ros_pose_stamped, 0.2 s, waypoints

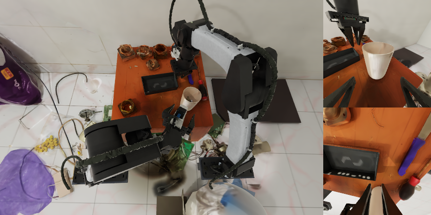R 397 -82 76, -2 8 -100, 27 -96 -9, 23. L 228 -86 64, 83 -51 -21, -52 -85 2, 93. Camera 21 24 641, 37 -3 -93, -3 -100 2
right_pose: {position: {x: 0.3971, y: -0.0823, z: 0.0763}, orientation: {x: -0.990, y: -0.134, z: 0.007, w: 0.042}}
right_gripper: {position: 0.0229}
left_pose: {position: {x: 0.2277, y: -0.0860, z: 0.0637}, orientation: {x: 0.752, y: -0.205, z: 0.601, w: 0.178}}
left_gripper: {position: 0.0929}

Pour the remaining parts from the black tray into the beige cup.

right_pose: {position: {x: 0.3971, y: -0.0823, z: 0.0731}, orientation: {x: -0.990, y: -0.135, z: 0.008, w: 0.036}}
right_gripper: {position: 0.0242}
left_pose: {position: {x: 0.2287, y: -0.0858, z: 0.0628}, orientation: {x: 0.754, y: -0.202, z: 0.600, w: 0.174}}
